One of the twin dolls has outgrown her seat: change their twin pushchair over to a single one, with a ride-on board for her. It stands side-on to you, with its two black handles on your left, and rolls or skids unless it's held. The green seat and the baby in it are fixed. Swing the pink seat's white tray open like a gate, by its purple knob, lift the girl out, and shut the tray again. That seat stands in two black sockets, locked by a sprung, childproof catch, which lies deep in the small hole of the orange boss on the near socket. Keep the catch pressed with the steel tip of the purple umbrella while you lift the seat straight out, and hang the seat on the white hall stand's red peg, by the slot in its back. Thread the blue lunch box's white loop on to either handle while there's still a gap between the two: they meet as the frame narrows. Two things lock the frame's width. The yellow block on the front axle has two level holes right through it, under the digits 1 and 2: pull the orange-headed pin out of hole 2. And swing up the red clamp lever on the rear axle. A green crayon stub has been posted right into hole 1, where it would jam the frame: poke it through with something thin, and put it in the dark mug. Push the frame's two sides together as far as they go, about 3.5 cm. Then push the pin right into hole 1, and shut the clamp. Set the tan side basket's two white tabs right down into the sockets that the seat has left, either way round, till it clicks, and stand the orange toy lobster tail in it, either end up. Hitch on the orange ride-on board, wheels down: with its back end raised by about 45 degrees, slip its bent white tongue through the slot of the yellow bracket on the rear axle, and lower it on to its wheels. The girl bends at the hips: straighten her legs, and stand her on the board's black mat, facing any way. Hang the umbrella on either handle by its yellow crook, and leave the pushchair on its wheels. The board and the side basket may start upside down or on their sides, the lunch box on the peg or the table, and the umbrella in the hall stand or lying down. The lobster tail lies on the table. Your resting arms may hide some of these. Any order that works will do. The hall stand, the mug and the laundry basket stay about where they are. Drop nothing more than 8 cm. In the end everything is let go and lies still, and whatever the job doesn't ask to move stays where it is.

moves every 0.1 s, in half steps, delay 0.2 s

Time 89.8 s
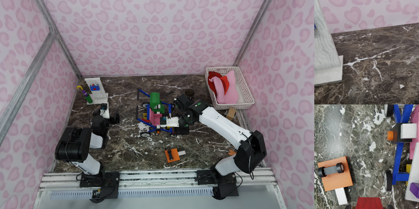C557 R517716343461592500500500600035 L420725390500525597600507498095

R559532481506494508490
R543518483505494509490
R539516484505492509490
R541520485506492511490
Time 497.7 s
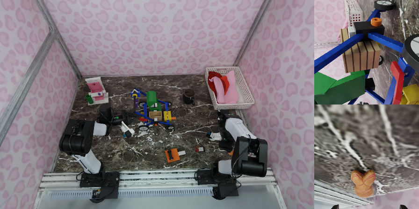C557 R596742333542590484545494589059 L471722372592520533481598495000

R520532484491498495500
R521528488493496495500
R522524492493494495500
R518518493493494495500
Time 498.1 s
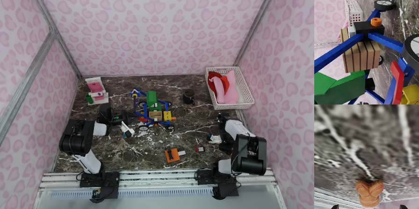C557 R597746331541589482547496588059 L471722372592520533481598495000

R517516492493494495500
R515514490492494496500
R516514487491496495500
R516512487491496495500
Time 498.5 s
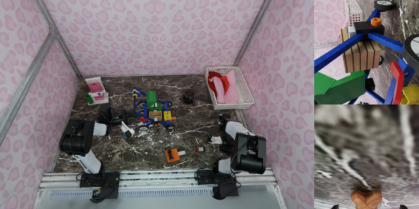C557 R599750331541590483546495589059 L471722372592520533481598495000

R514512489491496495500
R513510487491496495500
R511508488489496496500
R510504487490496498500
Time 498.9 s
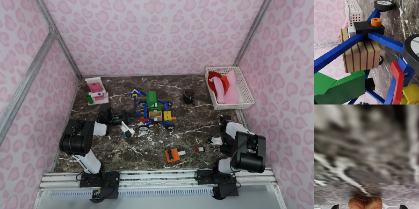C557 R600751331542589483546495589059 L471722372592520533481598495000

R510502487490496498500
R507500487492496496500
R507500487491496495500
R506500488491496495500
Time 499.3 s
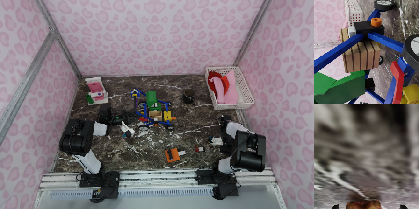C557 R601752331542589483546495589059 L471722372592520533481598495000

R506498488492496496500
R506498488492498496500
R507498487490498498500
R506498488492496496500
R506498488492496496500
R506498488492496496500
R506498488492496496500
R506498488492496496500
R504498489492498496500
R504498492493498498500
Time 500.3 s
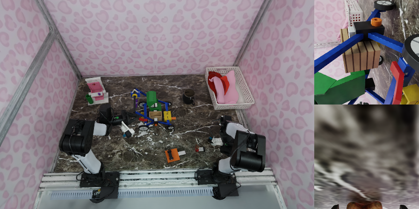C557 R601752330542589483545496589059 L471722372592520533481598495000

R502498493494498499500
R501500492494500499500
R499500493
R499500493
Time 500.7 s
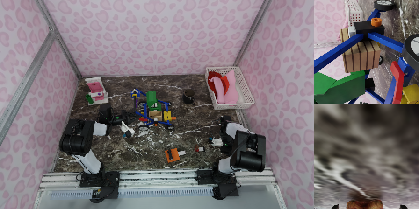C557 R601752330543588482544496590059 L471722372592520533481598495000

R499500493
R499500493
R499500493
R499500493
R499500496
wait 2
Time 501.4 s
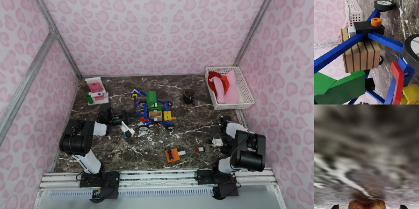C557 R601752329543588481544497590059 L471722372592520533481598495000

R500500497497500500460
R500500497497500500460
R502498499498500501461
R500498500500500500477
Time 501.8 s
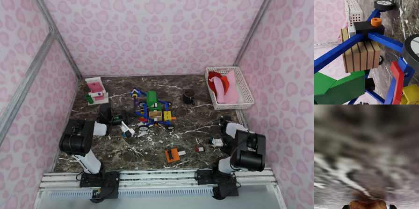C557 R601752329543588481544498590023 L471722372592520533481598495000

R500498500500500500478
R500498500500500500478
R500480500
R500464500
R500452503
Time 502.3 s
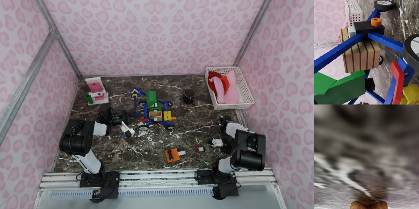C557 R601752328543588480544499590023 L471722372592520533481598495000

R502448509
R501454504
R500462500
R500470500
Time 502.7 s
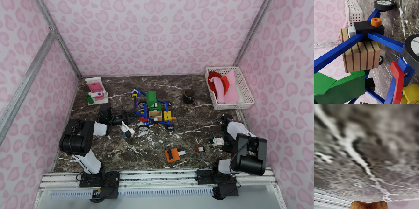C557 R601747329543588480544498590023 L471722372592520533481598495000

R500476503
R502482506
R502486509
R503488510
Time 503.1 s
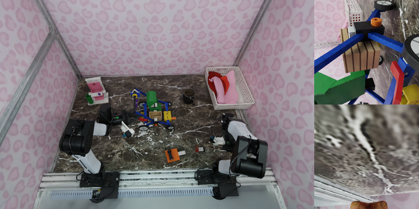C557 R601744328543588479544500590023 L471722372592520533481598495000

R503488510
R503488510
R503488510
R503488510
R503488510
R503490510
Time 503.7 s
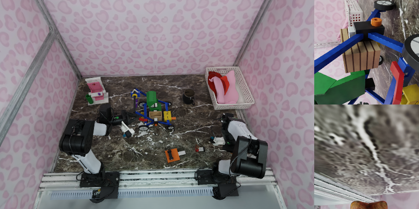C557 R601743327543588478544500590023 L471722372592520533481598495000

R502494506
hold
hold
hold
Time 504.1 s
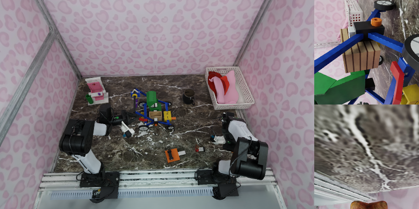C557 R601742329543588480544498590023 L471722372592520533481598495000

R476486512509504505490
R451472522516510510490
R427462531524514517490
R441476519518514516490
R436478510517520517490
R429476511516522520490
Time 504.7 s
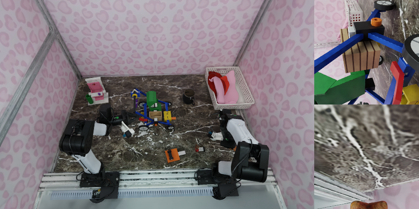C557 R596737333541590488545491589023 L471722372592520533481598495000

R415466522523522522490
R410464529527524524490
R409466524526526526490
R412470522523526525490
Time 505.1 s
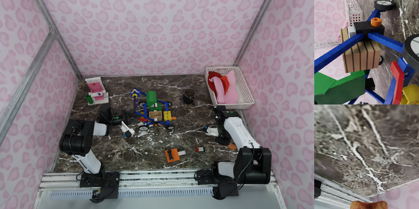C557 R584731338533594497551484585023 L471722372592520533481598495000

R412470525526528526490
R412470527527528527490
R416470529527528527490
R414472533527528527490
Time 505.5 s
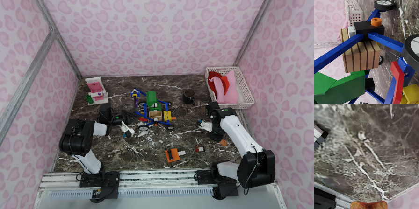C557 R574726342525596506558480579023 L471722372592520533481598495000

R412472537530528527490
R416474537529526526490
R413474542531526529490
R410472547534528529490
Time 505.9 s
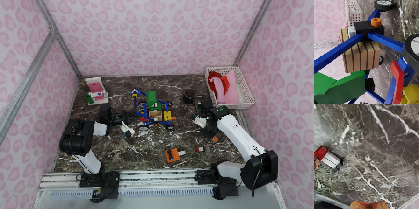C557 R562720346518597517566476571023 L471722372592520533481598495000

R415476548531524529490
R411474552532526531490
R409474556534526529490
R413476552533524528490
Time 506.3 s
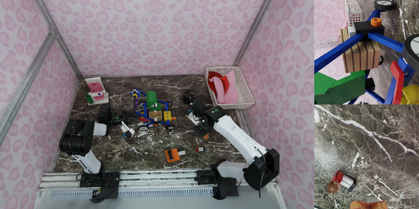C557 R550715350509595529575474561023 L471722372592520533481598495000

R413472557535526528490
R411468559537528530490
R416468558535524528490
R411466559537524530490
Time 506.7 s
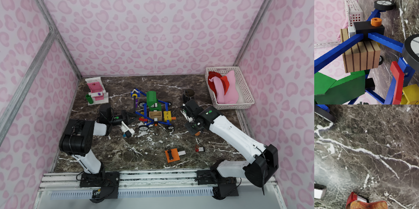C557 R540713354504592539581474552023 L471722372592520533481598495000

R408464561539526530490
R413464557537524530490
R410462560538526531490
R408458561541526531490
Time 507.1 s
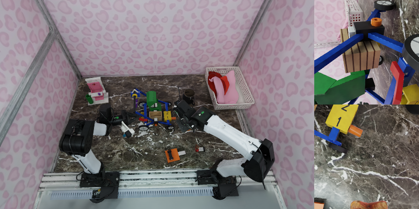C557 R529709359500586551587475542023 L471722372592520533481598495000

R413460557538524531490
R408462558539524533490
R407462560540526534490
R412464553539522533490
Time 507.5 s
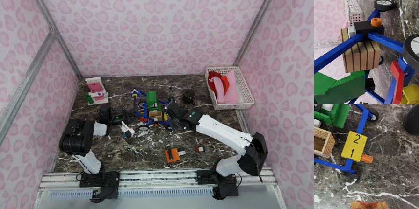C557 R519706365498578563592477532023 L471722372592520533481598495000

R409466553540524534490
R409466553540524534490
R412466550538522534490
R420470544536520532490
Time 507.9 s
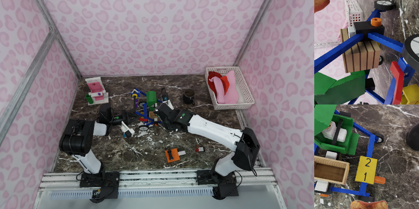C557 R508704370498568573596481521023 L471722372592520533481598495000

R432472540534518532490
R436472536531518529490
R444474532527514527490
R452476526523512525490
